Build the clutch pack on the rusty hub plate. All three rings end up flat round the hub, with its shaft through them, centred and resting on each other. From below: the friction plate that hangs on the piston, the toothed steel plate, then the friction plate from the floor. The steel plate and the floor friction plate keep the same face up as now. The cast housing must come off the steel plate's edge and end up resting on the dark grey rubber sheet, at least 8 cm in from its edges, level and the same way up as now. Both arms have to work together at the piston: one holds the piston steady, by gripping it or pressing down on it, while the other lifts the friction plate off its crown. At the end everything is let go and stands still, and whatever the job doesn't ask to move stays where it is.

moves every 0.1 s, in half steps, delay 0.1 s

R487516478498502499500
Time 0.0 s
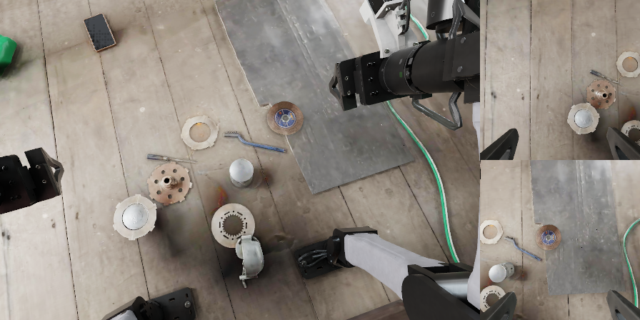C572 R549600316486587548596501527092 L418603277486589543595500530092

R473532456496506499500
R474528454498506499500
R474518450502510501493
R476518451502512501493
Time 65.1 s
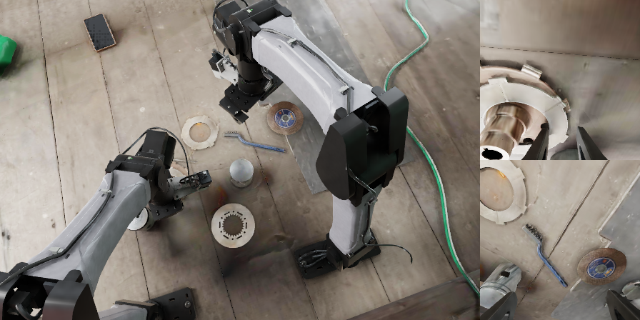C572 R507647328500600498567501574091 L457673278499600500539501408030

L504492512505502498500
L502492501
L501498496496502499500
L500504494494502498500
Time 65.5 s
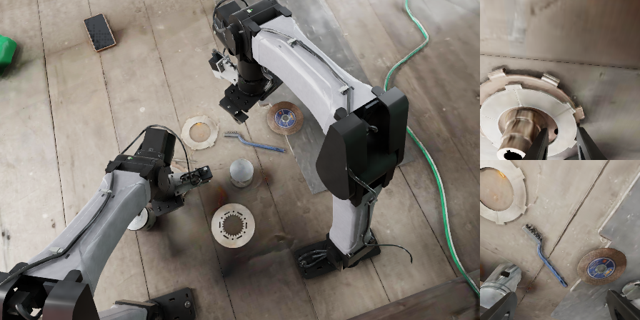C572 R507647328500600498567501574091 L457673280499600502539502408030

L501506492492502497500
L501508492492502499500
L502510490492502499500
L500510487491502501500
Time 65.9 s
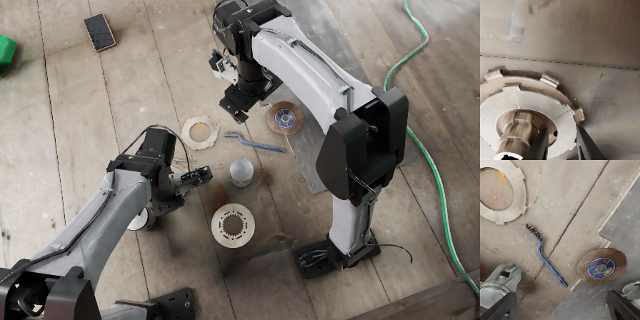C572 R507647328500600498567501574091 L457673280499600501539502408030

L497510484490500503500
L497510484490500503500
L497510484489500500500
L497510484489500500500
L497510484489500500500
L497510484491500501500
L497510484491500501500
L497510484489500500500
L497510484489500500500
L497510484491500501500
L499510485491500501500
L497510484491500501500
L497510484491500501500
L497510484491500501500
L497510484491500501494
L497510484491500501494
L497510484491500501488
L497508486491500501488
L496508488493500502488
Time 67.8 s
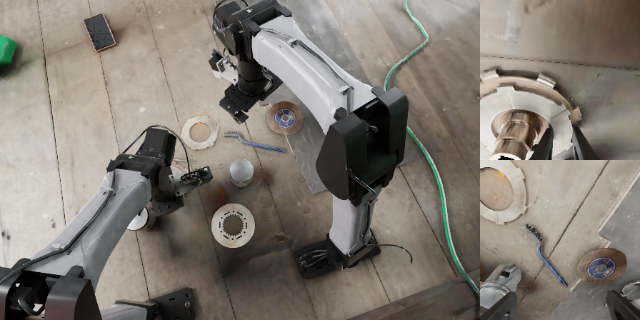C572 R507647328500600498567501574091 L457673279500600500539500408020

L496508488493500502489
L495508490493500502494
L495508490493500502494
L495508490493500502494
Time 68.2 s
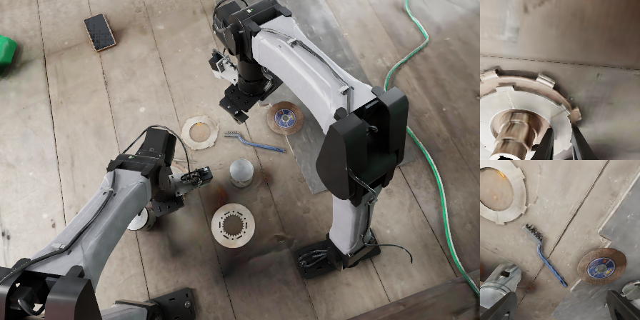C572 R507647328500600498567501574091 L457673279499600500539501408020

L496508488493500502504
L496508488493500502500
L498508489493500502500
L496508488493500502500
L495508490493500502500
L495508490493500502500
L495508490493500502500
L496508488493500502500
L496508488493500502500
L496508488493500502500
L496508488493500502500
L496508488493500502500
L503500499497502501500
L510492508504502501500
L510492508
L511494506
L506494507
L504494506
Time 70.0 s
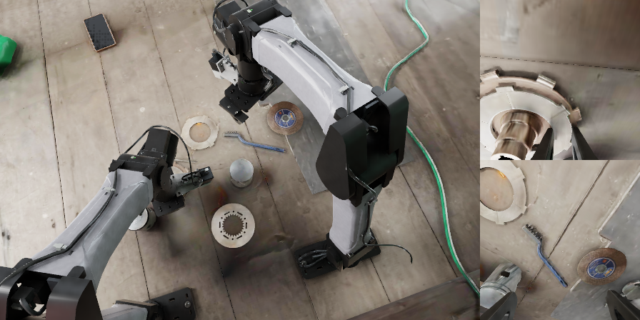C572 R507647328500600498567501574091 L457673279498600501539501408020

L504494506
L504494506
L504494506
L504494506
L504494506
L504494506
L502494505
L504494506
L502494505
L502494507
L502494505
L504494508
L502494505
L502494505
L503494503
L501494498
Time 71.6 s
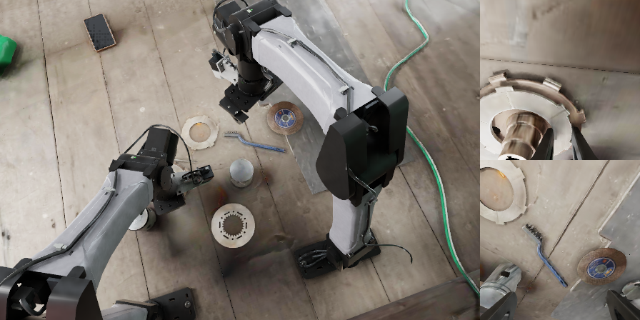C572 R507647328500600498567501574091 L457673281498600504539504408020

L500494494
L501494492
L501494492
L501494492
L501494492
L501494492
L500494494
L500494494
L500496494
L501496492
L501496492
L506496489496490499500
L510496489496480499500
L514496490497472497500
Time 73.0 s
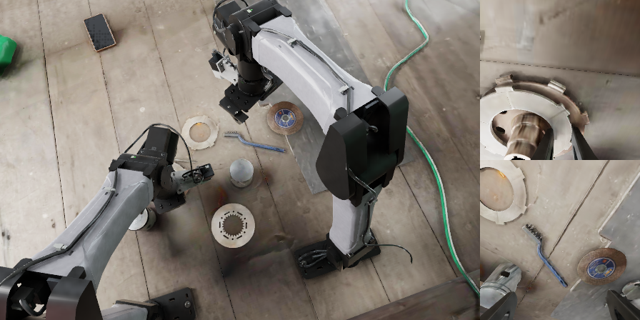C572 R507647328500600498567501574091 L458673281498600504542504409020

L515496488497466497500
L510496489497468497500
L509496488496470499500
L503496491496478499500
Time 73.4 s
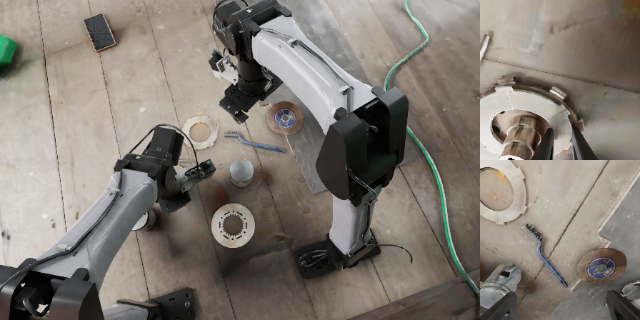C572 R507647328500600498567501574091 L460673281499600504553504415020

L499496491496486499500
L497496490496492499500
L499496491496496499500
L499496491
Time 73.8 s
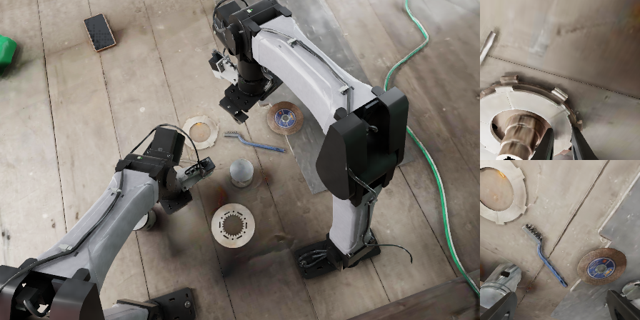C572 R507647328500600498567501574091 L460673281499600504556504417020

L497496490
L497496490
L499496491
L499496491
L499496491
L497496490
L499496491
L499496491
L499496491
L499496491
L499496491496496499514
L499496491496496499510
L499496491496498499506
L501498492
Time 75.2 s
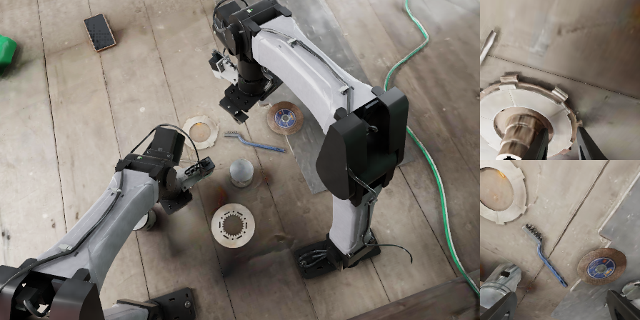C572 R507647328500600498567501574091 L460673281499600504556504418030

L501498492
L501498492
L499498491
L500498489
L501498492
L501474485494496498500
L501450479495494496500
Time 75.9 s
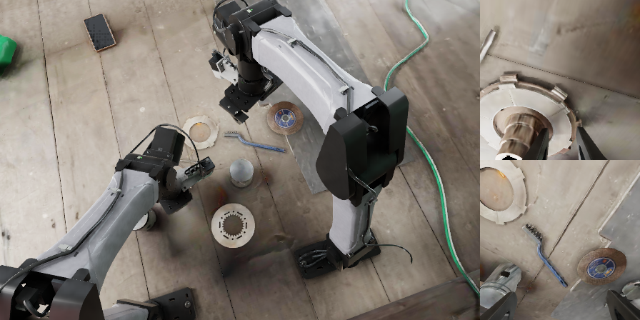C572 R507647328500600498567501574091 L460673281498600503557504418030

L501432479495494496500
L501422479497494497500
L517418470494496498500
L533418457492498499500
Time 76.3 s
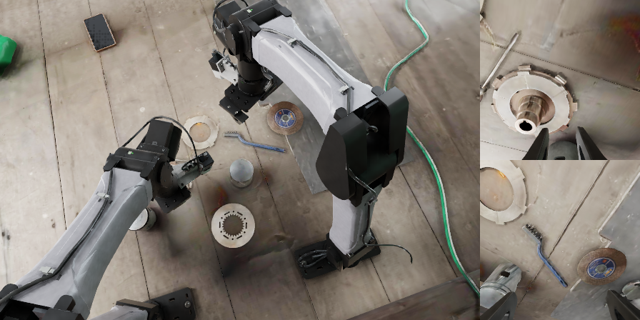C572 R507647328500600498567501574091 L461662281500600505559504419030

L551444438489494500514
L564472425487490500514
L558494423485484501508
L558502428487480502511
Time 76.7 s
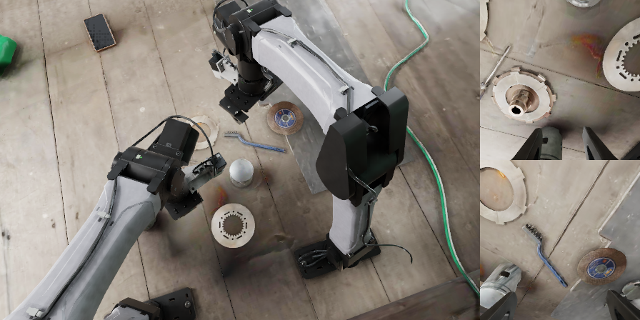C572 R507647328500600498567501574091 L471654274500600503558503419043

L560504428489478502511
L554504435491478501506
L553510436490478503500
L553516436489476507500
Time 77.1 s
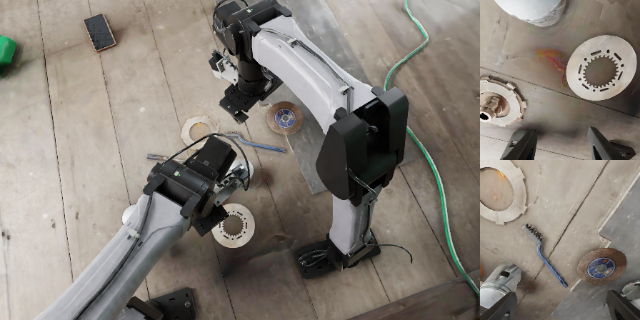C572 R507647328500600498567501574091 L483654267500600501563501422054

L550520439488478509500
L552520440488476509500
L546520449490476509500
L544518455493476508500
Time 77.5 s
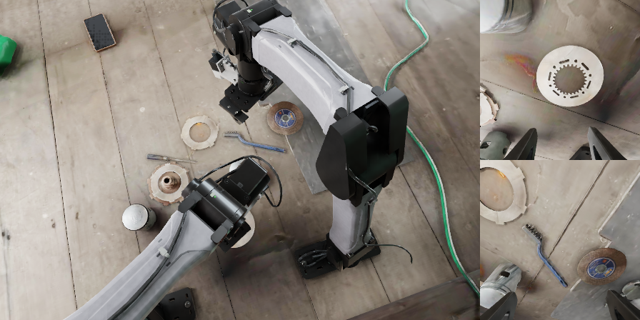C572 R507647328500600498567501574091 L493655259498600499568501427054

L534512466493480506500
L524518481497484503500
L519524490497488501500
L517528495500492500500
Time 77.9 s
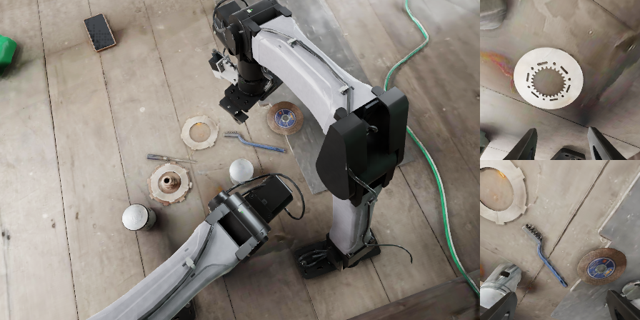C572 R507647328500600498567501574091 L498656255497600498573501432054

L520532499
L520534499
L516536497
L514536497500500500500
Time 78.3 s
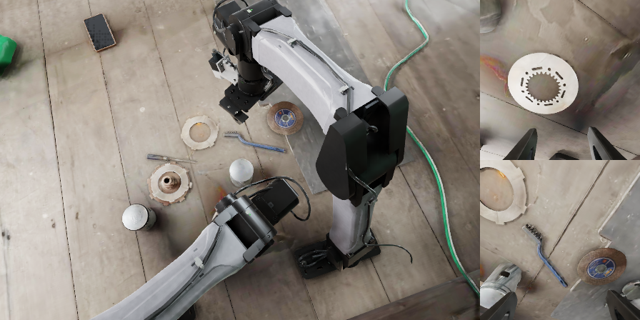C572 R507647328500600498567501574091 L501658255498600499574501433054

L510534497
L507532498501500498500
L505528498
L503526497
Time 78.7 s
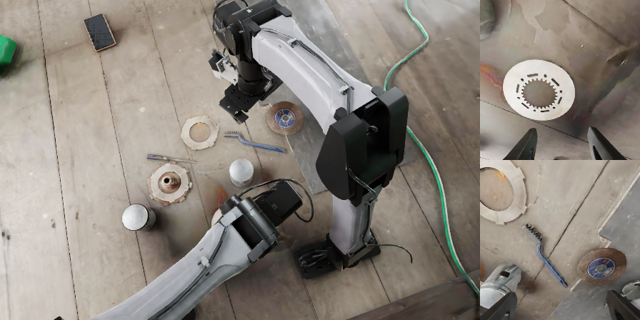C572 R507647328500600498567501574091 L502659255499600500574500433054

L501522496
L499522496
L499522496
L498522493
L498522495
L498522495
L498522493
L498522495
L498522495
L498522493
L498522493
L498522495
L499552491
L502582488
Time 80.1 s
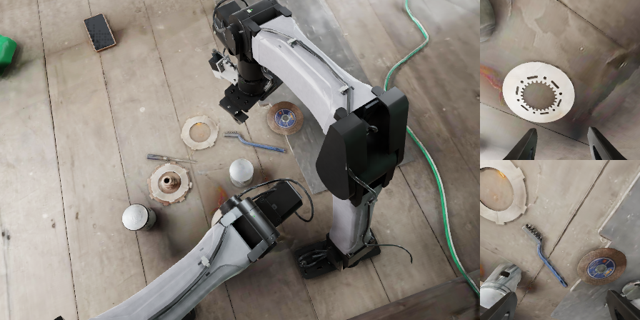C572 R507647328500600498567501574091 L503660256500600501574500433054

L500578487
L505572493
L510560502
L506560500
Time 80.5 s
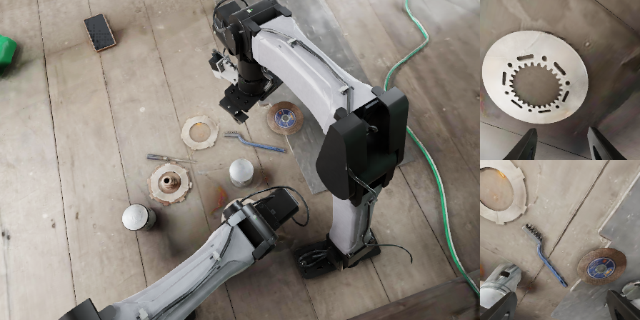C572 R507647328500600498567501574091 L502669254499600499574500433054

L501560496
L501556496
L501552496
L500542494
